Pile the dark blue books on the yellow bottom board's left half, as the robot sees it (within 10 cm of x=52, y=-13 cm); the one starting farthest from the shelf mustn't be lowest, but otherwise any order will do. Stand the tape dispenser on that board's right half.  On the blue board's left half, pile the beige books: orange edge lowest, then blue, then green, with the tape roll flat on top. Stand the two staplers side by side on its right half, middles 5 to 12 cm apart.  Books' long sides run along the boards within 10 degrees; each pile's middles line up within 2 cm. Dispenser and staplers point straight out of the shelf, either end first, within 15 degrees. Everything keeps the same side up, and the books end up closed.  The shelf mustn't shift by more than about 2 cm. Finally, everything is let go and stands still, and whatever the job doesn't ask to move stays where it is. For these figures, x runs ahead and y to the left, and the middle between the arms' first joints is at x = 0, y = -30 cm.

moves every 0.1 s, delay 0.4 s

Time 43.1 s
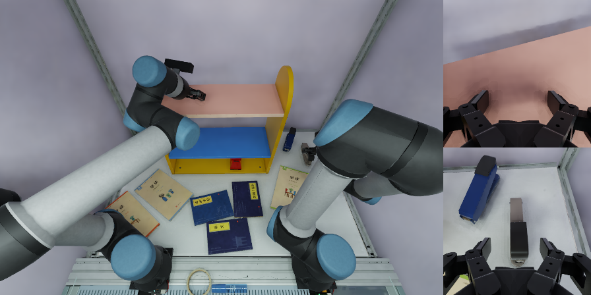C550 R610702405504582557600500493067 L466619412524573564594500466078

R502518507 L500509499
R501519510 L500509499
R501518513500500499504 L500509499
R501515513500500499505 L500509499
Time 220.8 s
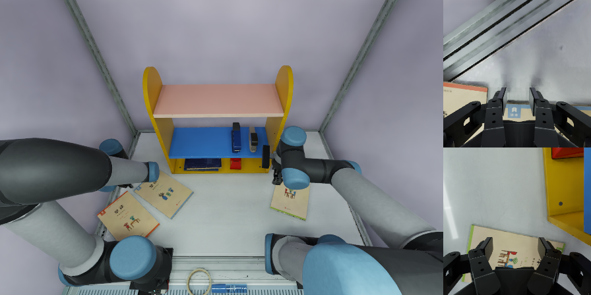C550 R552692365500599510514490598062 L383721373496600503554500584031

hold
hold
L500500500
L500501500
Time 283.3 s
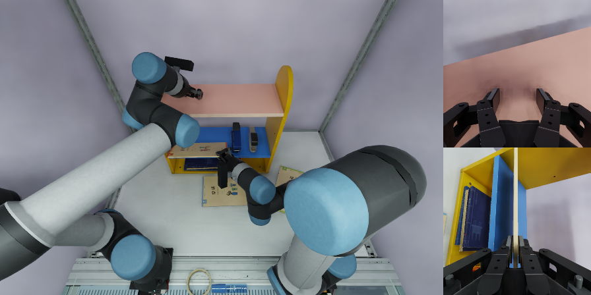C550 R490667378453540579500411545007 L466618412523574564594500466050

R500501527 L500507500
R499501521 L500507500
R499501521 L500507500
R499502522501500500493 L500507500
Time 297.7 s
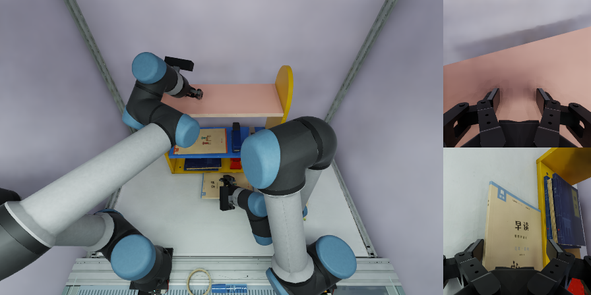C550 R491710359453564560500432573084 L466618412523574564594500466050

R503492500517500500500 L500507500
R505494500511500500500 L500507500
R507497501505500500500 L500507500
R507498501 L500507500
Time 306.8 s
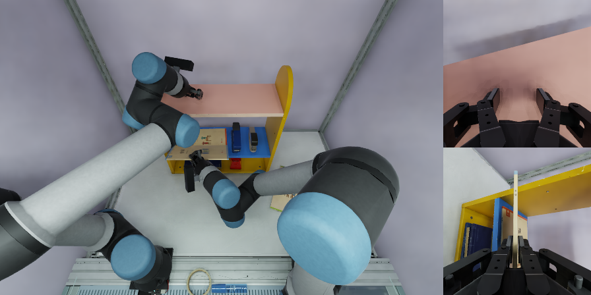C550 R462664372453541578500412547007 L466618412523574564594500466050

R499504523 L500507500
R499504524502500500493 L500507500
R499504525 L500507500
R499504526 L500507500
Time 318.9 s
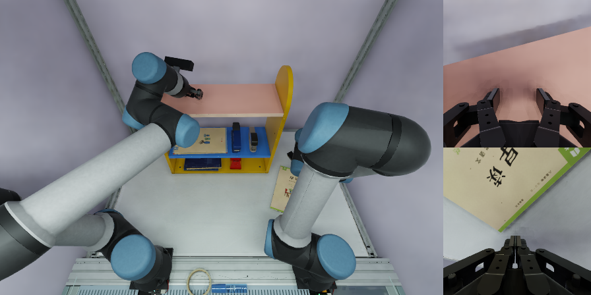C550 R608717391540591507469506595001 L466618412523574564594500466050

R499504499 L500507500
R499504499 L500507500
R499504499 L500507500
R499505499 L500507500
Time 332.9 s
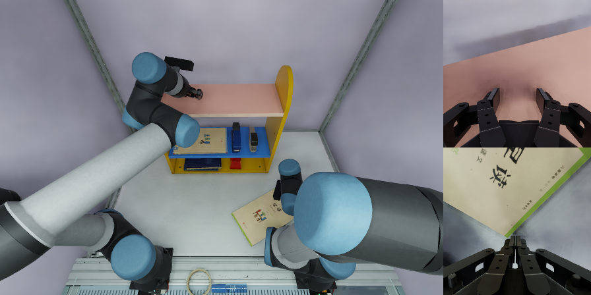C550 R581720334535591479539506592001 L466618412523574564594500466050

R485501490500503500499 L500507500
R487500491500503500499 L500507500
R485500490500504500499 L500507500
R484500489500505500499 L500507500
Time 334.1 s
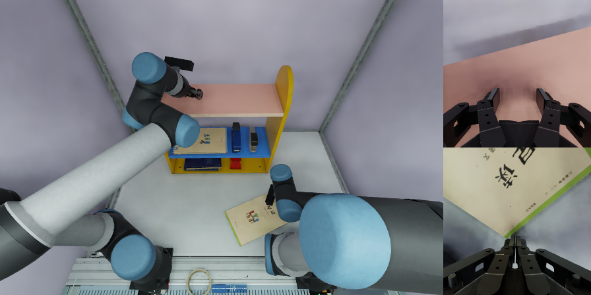C550 R571721327534591477543506590001 L466618412523574564594500466050

R484499493501506500499 L500507500
R486499494501505500499 L500507500
R485499494501505500499 L500507500
R483499493500506500499 L500507500
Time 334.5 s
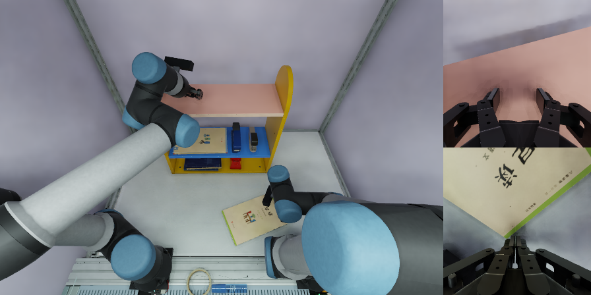C550 R568721325533591475547507588001 L466618412523574564594500466050

R486499495500505500499 L500507500
R484499495500505500499 L500507500
R483499494500506500499 L500507500
R486499496501505500499 L500507500
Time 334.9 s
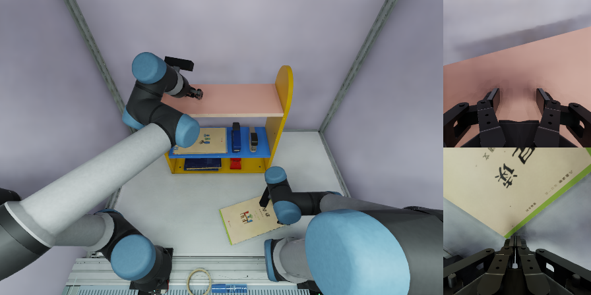C550 R564721323532591474551506586001 L466618412523574564594500466050

R484499495501505500499 L500507500
R483499495500506500499 L500507500
R485499496500505500499 L500507500
R483500496500505500499 L500507500
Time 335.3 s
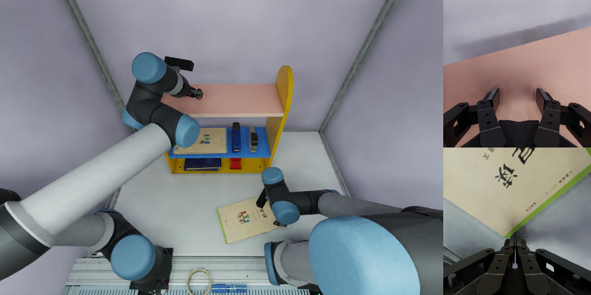C550 R560721321531591472555507583001 L466618412523574564594500466050

R482500496500505500499 L500507500
R485500497500504500499 L500507500
R483500496500505500499 L500507500
R482500496500506500499 L500507500
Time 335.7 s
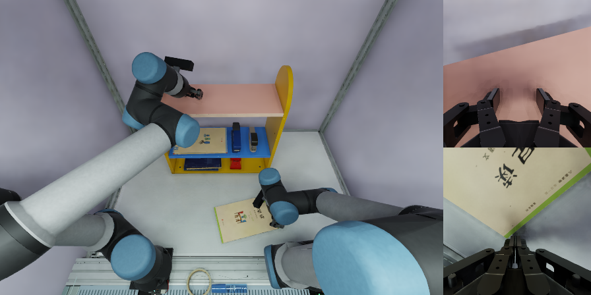C550 R557721319530591471559507581001 L466618412523574564594500466050

R485500497500505500499 L500507500
R483500497500505500499 L500507500
R482500497500506500499 L500507500
R484500498500505500499 L500507500
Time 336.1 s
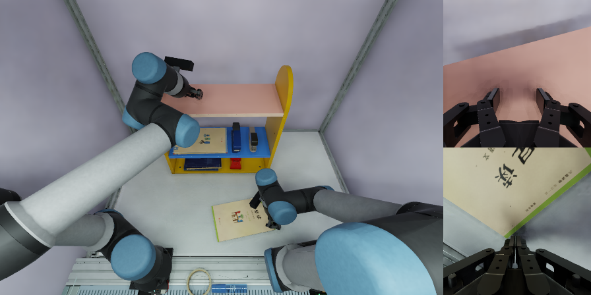C550 R553721318528591470562507578001 L466618412523574564594500466050

R482500497500505500499 L500507500
R481499497501505499499 L500507500
R484499498501504499499 L500507500
R483499498501505500499 L500507500
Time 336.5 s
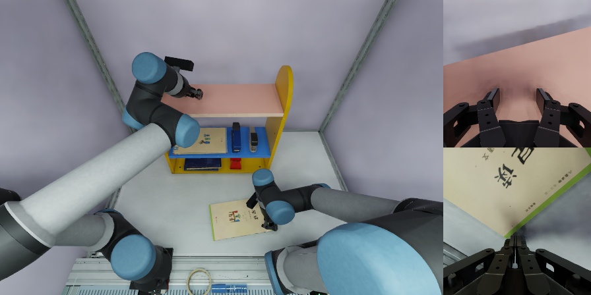C550 R549721317527591469565507575001 L466618412523574564594500466050

R481500498500506500499 L500507500
R484500499500505500499 L500507500
R482500499500505500499 L500507500
R481500499500506500499 L500507500
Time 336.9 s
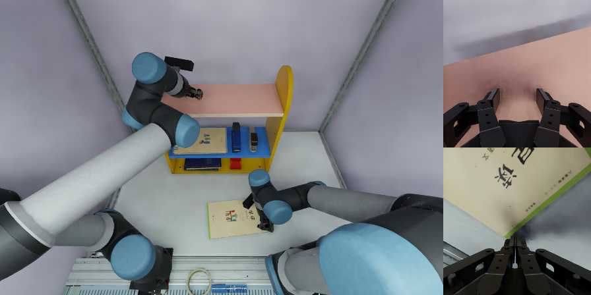C550 R545721316526591468568506573001 L466618412523574564594500466050

R484500499500504500499 L500507500
R482500499500505500499 L500507500
R480500499500505500499 L500507500
R484500500500504500499 L500507500
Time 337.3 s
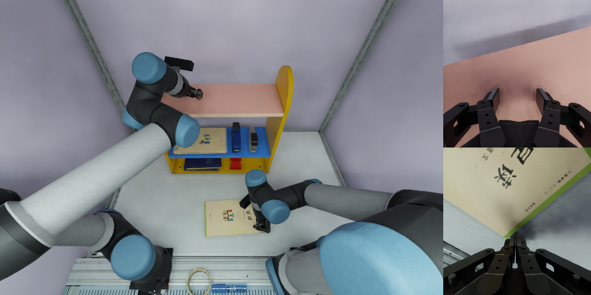C550 R541721315525591467571506570001 L466618412523574564594500466050

R482500500500504500499 L500507500
R481500500500504500499 L500507500
R484500500500503500499 L500507500
R490496501 L500507500
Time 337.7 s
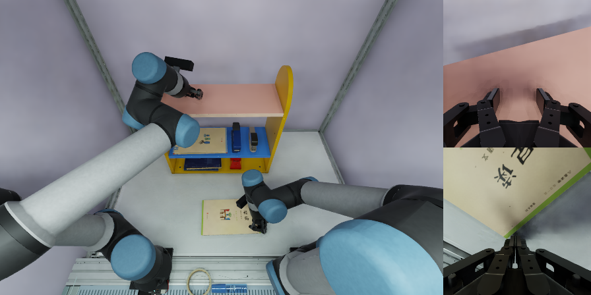C550 R536721314523591466574506567001 L466618412523574564594500466050

R496491501 L500507500
R502473502500501500540 L500507500
R505457502500501500540 L500507500
R505460502501500500540 L500507500
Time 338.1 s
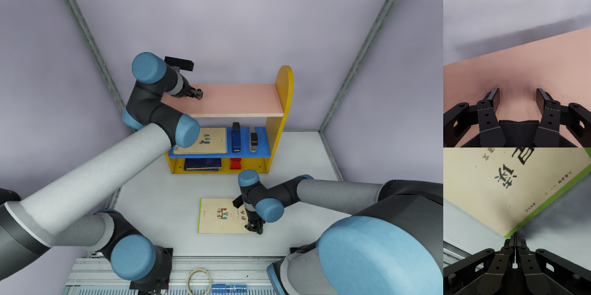C550 R533721314522591465576506564001 L466618412523574564594500466050

R504469503501500500540 L500507500
R502481503501500500540 L500507500
R501490503501500500540 L500507500
R501494503501500500540 L500507500
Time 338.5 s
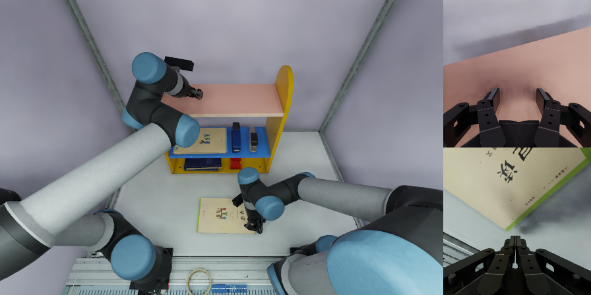C550 R533715313522591464577507564008 L466618412523574564594500466050

R500497503501500500540 L500507500
R500498503500500500539 L500507500
R500499502500500500529 L500507500
R500500502500500500515 L500507500
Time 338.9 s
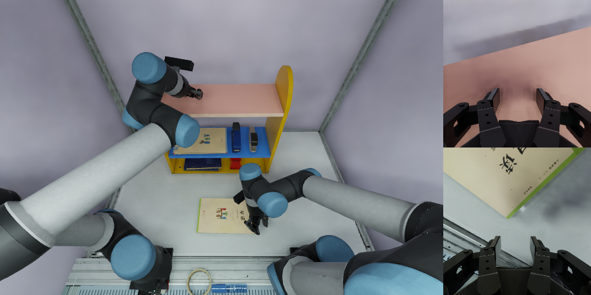C550 R533710313522591465577506564045 L466618412523574564594500466050

R500501501500500500505 L500507500
L500507500
L500507500
L500507500
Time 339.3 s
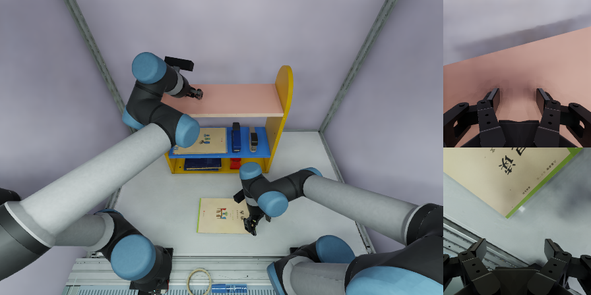C550 R533710314522591465577506564082 L466618412523574564594500466050

L500507500
L500507500
L500507500
R499500499500501500500 L500507500
R495501499502503499500 L500507500
R489502500505507499500 L500507500
R482503501509512498500 L500507500
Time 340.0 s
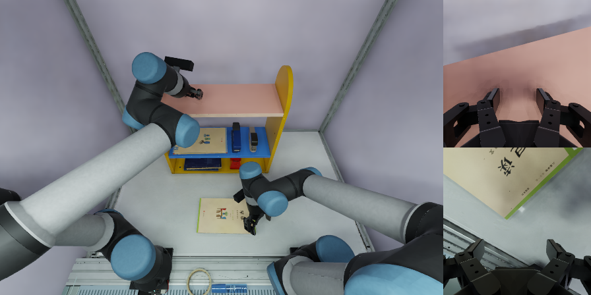C550 R533710315522591465577506564084 L466618412523574564594500466050

R474503501513516498500 L500507500
R468504500516521498500 L500507500
R461503499518525499500 L500507500
R457503497518528501500 L500507500
R453502494518530503500 L500507500
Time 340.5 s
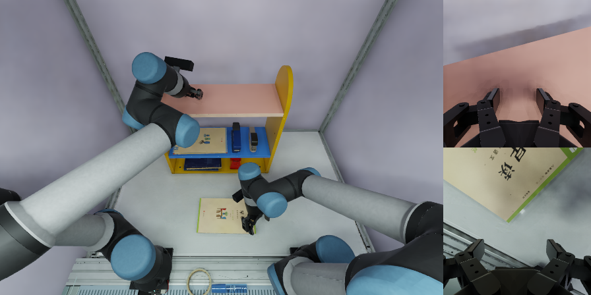C550 R531710315521593468581502559084 L466618412523574564594500466050

R451500491517531504500 L500507500
R451499489516530506500 L500507500
R452498487514529507500 L500507500
R456497485512527507500 L500507500
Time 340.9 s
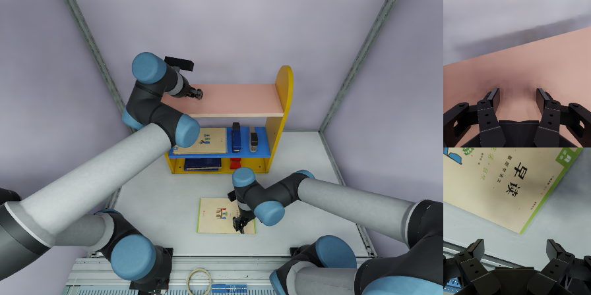C550 R521711315516596479591494540084 L466618412523574564594500466050

R461496485509524507500 L500507500
R468496486507520507500 L500507500
R477497489505515505500 L500507500
R485498492503510504500 L500507500
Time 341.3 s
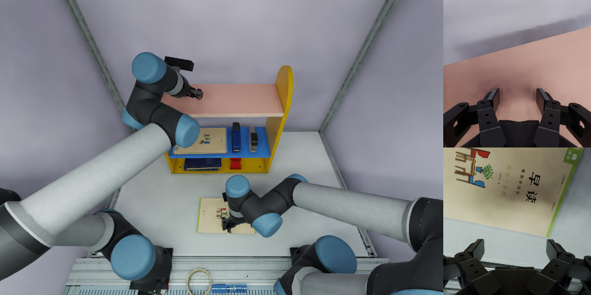C550 R510711313507599489599494515084 L466618412523574564594500466050

R492499495501505502500 L500507500
R496500496 L500507500
R498500497 L500507500
R499501498 L500507500
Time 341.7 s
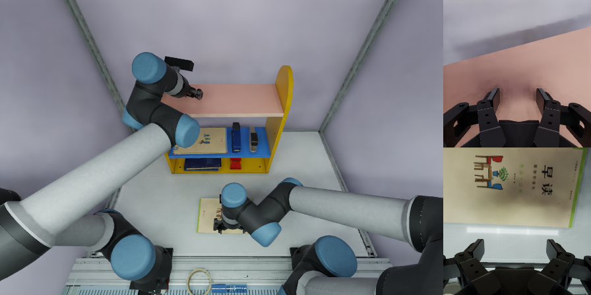C550 R502710310501600494600499499084 L466618412523574564594500466050

L500507500
L500507500
L500507500
L500507500
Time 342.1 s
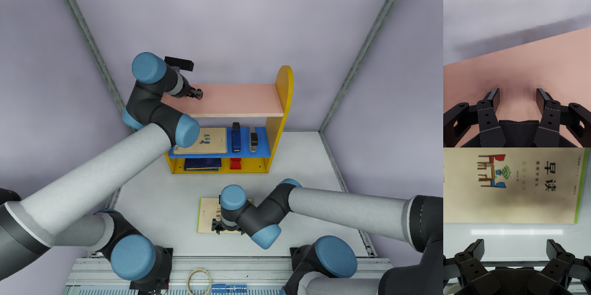C550 R501710309500600495600500497084 L466618412523574564594500466050

R500506500500500500466 L500507500
R500512500500500500466 L500507500
R500517500500500500466 L500507500
R500521500 L500507500
R500523500500500500474 L500507500
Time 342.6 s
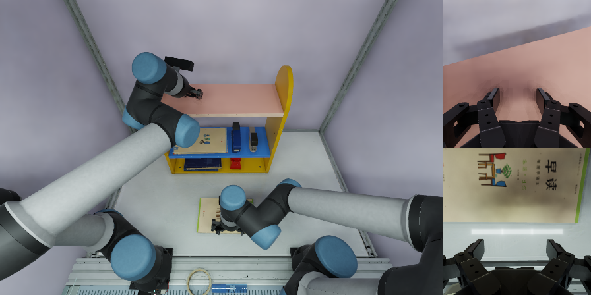C550 R501710309500600494600500497084 L466618412523574564594500466050

R500520500500500500488 L500507500
R500521500 L500507500
R500521500 L500507500
R500517500 L500507500
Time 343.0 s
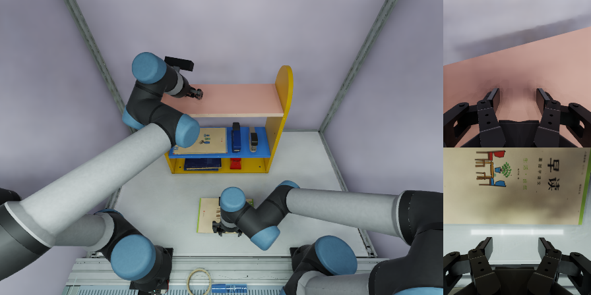C550 R501714309500600494600500497050 L466618412523574564594500466050

R500514500 L500507500
R500512500 L500507500
R501510500 L500507500
R501508500 L500507500
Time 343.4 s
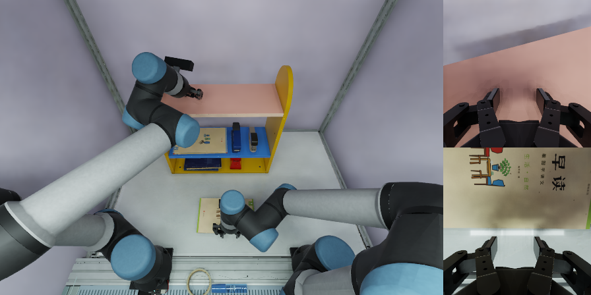C550 R501719309500600494600500497050 L466618412523574564594500466050

R501506503 L500507500
R500504506 L500507500
R499502512 L500507500
R498501517 L500507500
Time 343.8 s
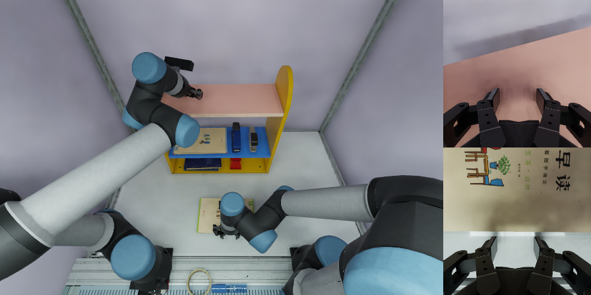C550 R501722309500600494600500497050 L466618412523574564594500466050

R497500521 L500507500
R496499524 L500507500
R495499525 L500507500
R495499526501501500500 L500507500
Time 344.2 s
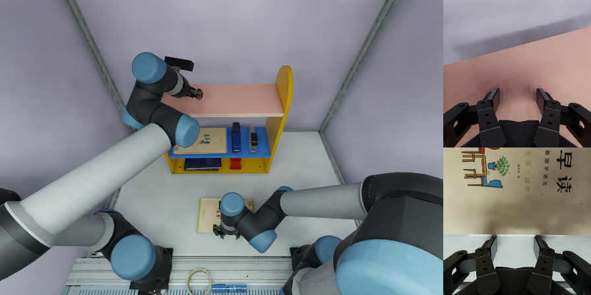C550 R501723310500600494600500498050 L466618412523574564594500466050

R495499526 L500507500
R495499527 L500507500
R494499527 L500507500
R494499527500502500500 L500507500
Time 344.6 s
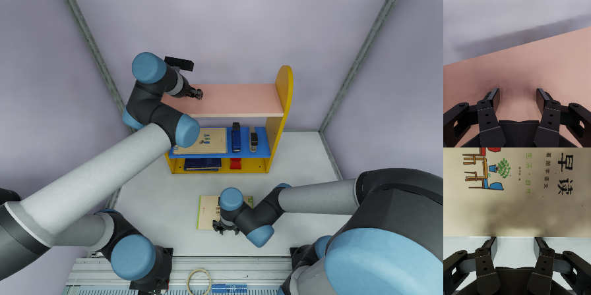C550 R500723315500600494600500498050 L466618412523574564594500466050

R494499527 L500507500
R495499527 L500507500
R495499527 L500507500
R496499527 L500507500
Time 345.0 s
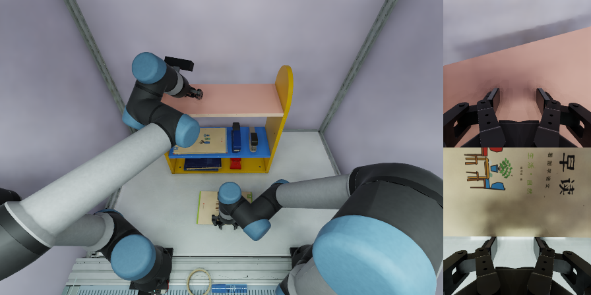C550 R499723321500600495600500497050 L466618412523574564594500466050

R496499527 L500507500
R496498527 L500507500
R497498527 L500507500
R497498527 L500507500
